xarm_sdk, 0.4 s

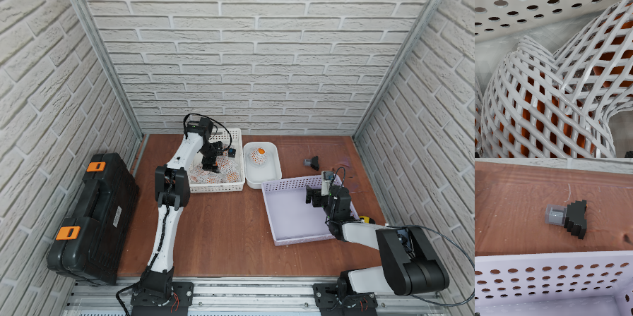R 371 -282 91, 90 -1 -43, 3 -100 7, 93. L 517 145 66, 14 -36 -92, -97 13 -19, 92. Camera -130 58 897, 63 0 -78, 1 -100 0
right.set_servo_cartesian([371.1, -281.9, 90.9, 170.4, -64.4, 10.2])
right.set_gripper_position(850)
left.set_servo_cartesian([517.2, 145.1, 66.0, -168.1, -19.5, -101.8])
left.set_gripper_position(841)

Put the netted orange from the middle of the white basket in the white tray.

right.set_servo_cartesian([371.0, -281.9, 90.8, 170.4, -64.4, 10.2])
left.set_servo_cartesian([525.4, 138.4, 42.4, -168.5, -19.2, -101.1])
left.set_gripper_position(850)
